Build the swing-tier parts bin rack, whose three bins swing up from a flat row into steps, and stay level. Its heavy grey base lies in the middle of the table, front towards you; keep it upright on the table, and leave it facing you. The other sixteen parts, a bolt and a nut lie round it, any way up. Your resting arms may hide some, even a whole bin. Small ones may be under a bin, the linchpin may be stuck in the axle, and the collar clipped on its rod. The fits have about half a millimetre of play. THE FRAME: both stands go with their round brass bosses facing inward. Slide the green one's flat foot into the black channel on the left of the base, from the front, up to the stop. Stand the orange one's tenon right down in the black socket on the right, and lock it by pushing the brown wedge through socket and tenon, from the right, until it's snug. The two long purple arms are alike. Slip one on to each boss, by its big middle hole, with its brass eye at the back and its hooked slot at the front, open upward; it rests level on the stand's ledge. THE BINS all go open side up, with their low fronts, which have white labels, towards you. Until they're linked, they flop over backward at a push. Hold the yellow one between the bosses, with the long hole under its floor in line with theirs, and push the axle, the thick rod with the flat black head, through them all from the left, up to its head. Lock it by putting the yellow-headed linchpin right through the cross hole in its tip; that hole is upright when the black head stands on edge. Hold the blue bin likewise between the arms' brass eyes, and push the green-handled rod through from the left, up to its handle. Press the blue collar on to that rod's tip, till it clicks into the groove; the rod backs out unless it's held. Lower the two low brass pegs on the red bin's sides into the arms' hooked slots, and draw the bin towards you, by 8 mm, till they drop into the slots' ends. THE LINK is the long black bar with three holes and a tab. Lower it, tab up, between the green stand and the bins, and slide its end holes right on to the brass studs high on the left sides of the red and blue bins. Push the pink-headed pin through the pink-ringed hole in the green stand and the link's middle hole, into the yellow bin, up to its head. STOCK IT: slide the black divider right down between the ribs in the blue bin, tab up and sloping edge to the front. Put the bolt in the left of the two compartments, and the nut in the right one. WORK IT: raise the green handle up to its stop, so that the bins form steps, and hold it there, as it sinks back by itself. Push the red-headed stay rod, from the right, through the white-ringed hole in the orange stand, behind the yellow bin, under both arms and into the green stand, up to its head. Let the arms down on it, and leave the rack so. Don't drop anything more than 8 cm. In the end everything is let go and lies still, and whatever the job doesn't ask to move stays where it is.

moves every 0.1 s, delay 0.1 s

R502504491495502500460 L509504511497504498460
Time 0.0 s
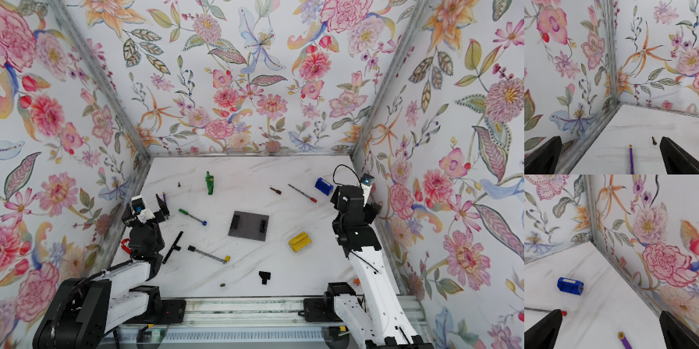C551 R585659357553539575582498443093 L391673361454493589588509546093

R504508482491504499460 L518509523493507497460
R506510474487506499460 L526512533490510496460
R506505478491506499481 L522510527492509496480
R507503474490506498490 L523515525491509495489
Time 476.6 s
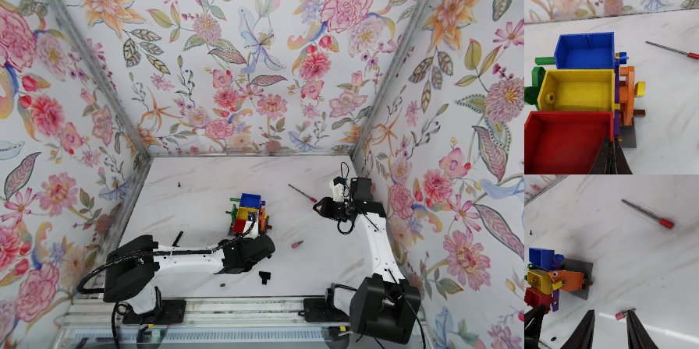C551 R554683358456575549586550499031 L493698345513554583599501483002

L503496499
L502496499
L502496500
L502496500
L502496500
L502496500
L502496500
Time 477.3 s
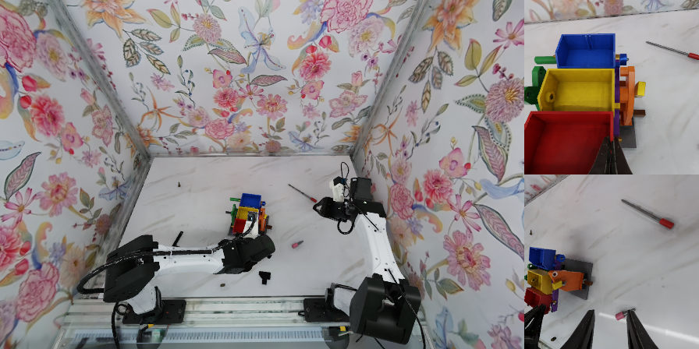C551 R554683358456575549586550499031 L493698345513554583599501484002

L502497500
L501497500
L501498500
hold
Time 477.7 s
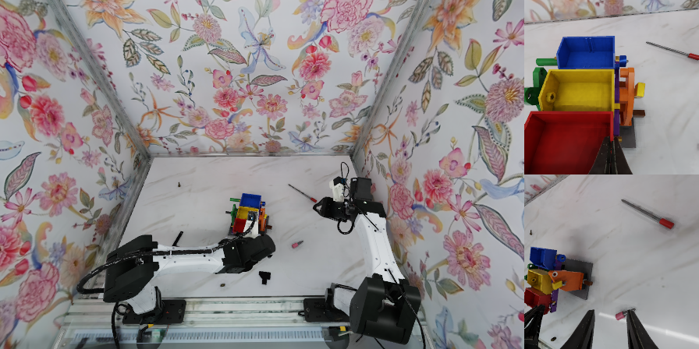C551 R554683358456575549586550499031 L493697345513555583599501484002

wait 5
L501499498
L501499497501501499498
L500499496
L500499495502501499498
L499500495
L498501494
L497502494
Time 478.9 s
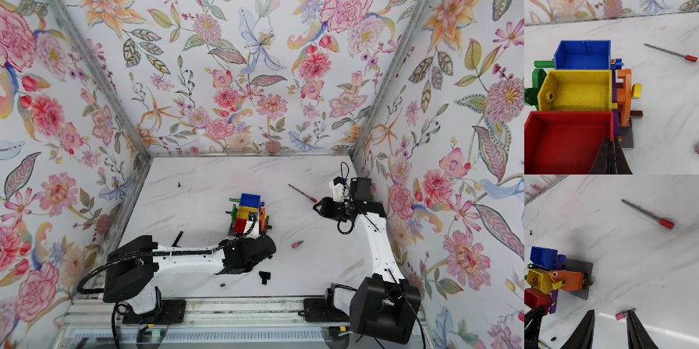C551 R554683358456575549586550499031 L494696345513553583599501484002

L497502493
L497502494
L497503495
L496503495
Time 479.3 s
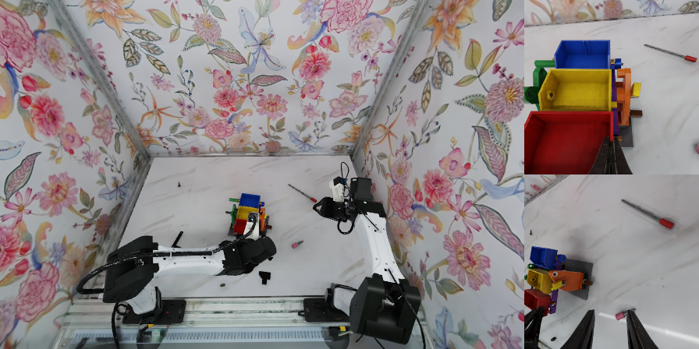C551 R554683358456575549586550499031 L494696344513553584599501484002

L497502495
L497502496
L497502496
L497502496
L497502496
L497502496
L496502496
L497501497
L498499499
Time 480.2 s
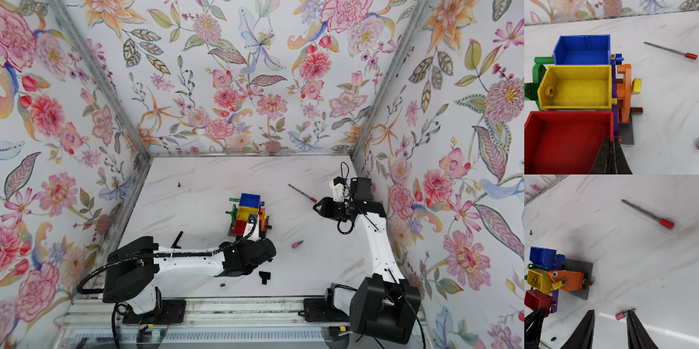C551 R554683358456575549586550499031 L493698343513553584599502483002

L499497500
L499497500
L499497500
L499497500
L499497500
L499497500
L499497500
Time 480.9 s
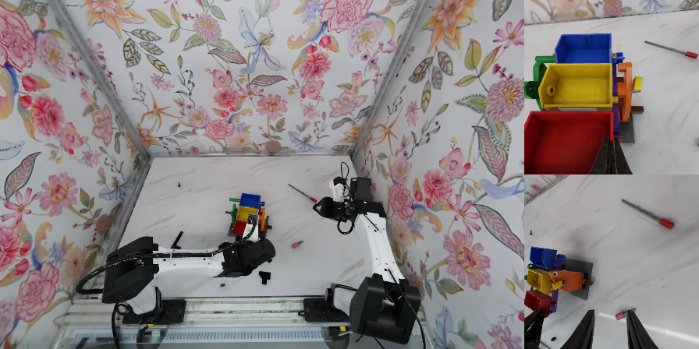C551 R554683358456575549586550499031 L493698343514553584599501483002

hold
hold
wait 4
L500500501500500500514
L500500501500500500513
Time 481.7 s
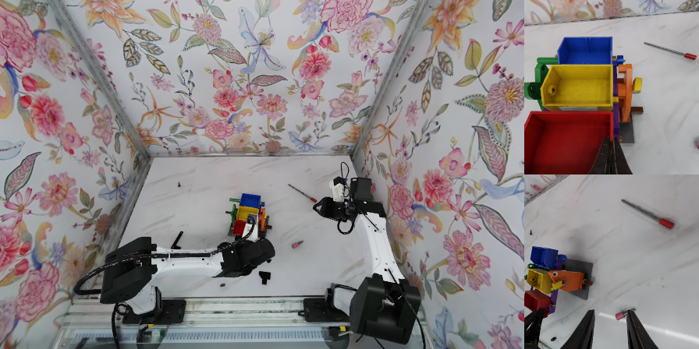C551 R554683358456575549586550499031 L493697343514553584599501483003

L500500500500500500510
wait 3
L499494497
L499487493
L498481490
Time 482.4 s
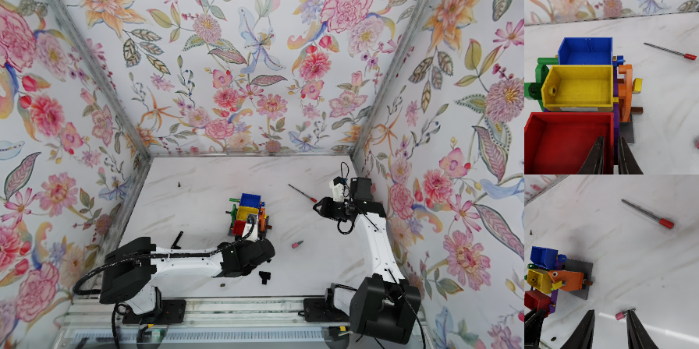C551 R554683358456575549586550499031 L493696343514553584599501483014

L499477489
L500481493
L500487498
L499494500
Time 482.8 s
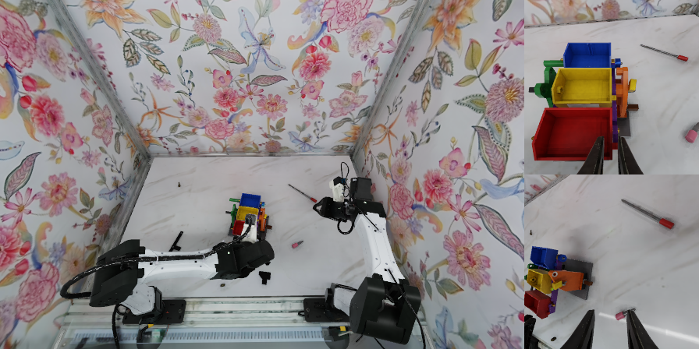C551 R554683358456575549586550499031 L492692339515554583598500482014

L500496501
L501495501
L502494501
L502494501
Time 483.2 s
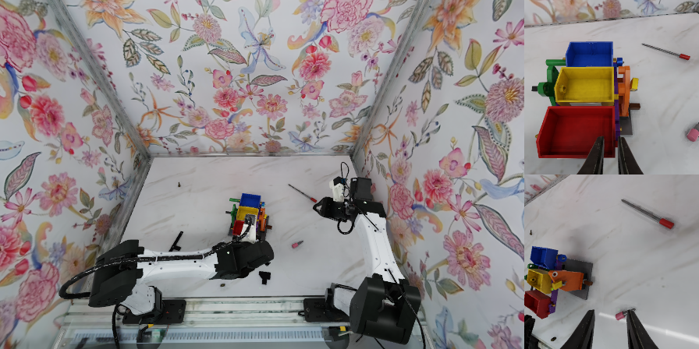C551 R554683358456575549586550499031 L492692339515554583598500482014

L502494502
L503494502
L503494502
L503494502
L503494501
L503494502
L502495501
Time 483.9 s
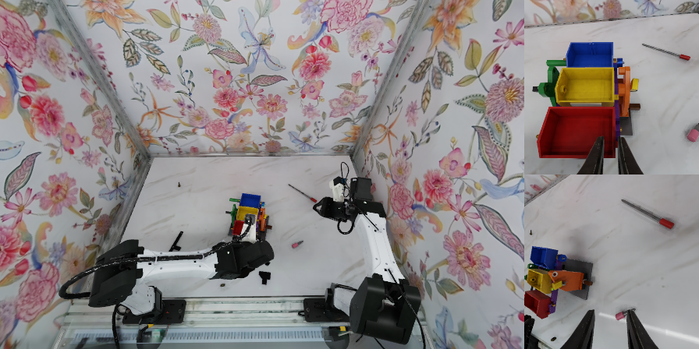C551 R554683358456575549586550499031 L492691339515554583598500483014

L501497501
L501497501
L501497501
L501497501
L502497501
L501497501
L502498501
L501499500
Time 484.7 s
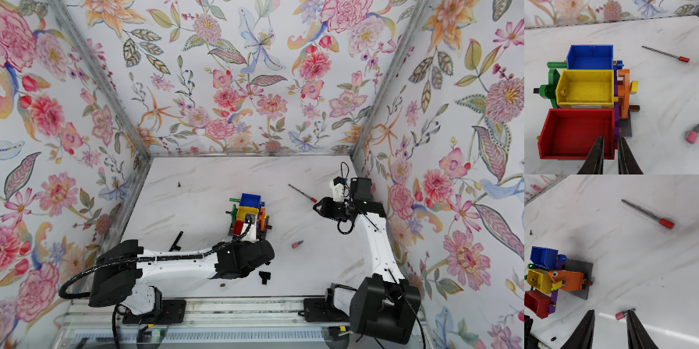C551 R554683358456575549586550499031 L492691340514553583599500483014

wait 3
L488487507497494499500
L475475513494489498500
L463476518492484497500
L453485520490481496500
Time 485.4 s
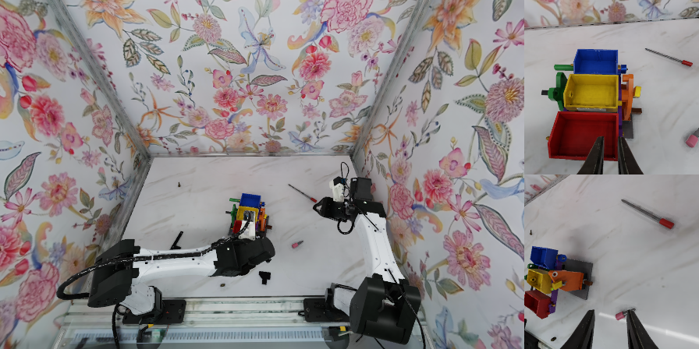C551 R554683358456575549586550499031 L491688340512554583599500486014

L458500513489485498500
L459508508487485499527
L459507507487484497527
L466502505489486496515
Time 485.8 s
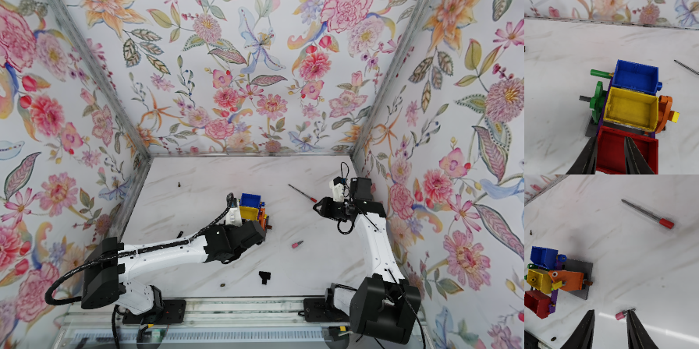C551 R554683358456575549586550499031 L477683347497560580600496507034

L462500504489484495500
L459499501489483495500
L465501500490486496500
L461502498490484496500
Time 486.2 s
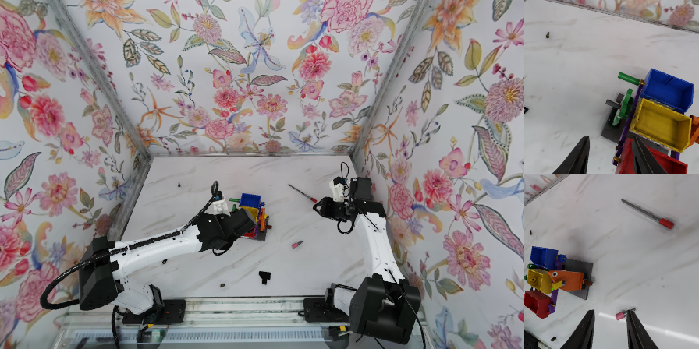C551 R554683358456575549586550499031 L467682350488566575597492522041

L459503496489482495500
L467503496490485496500
L466511494491484496500
L466521492490483496500
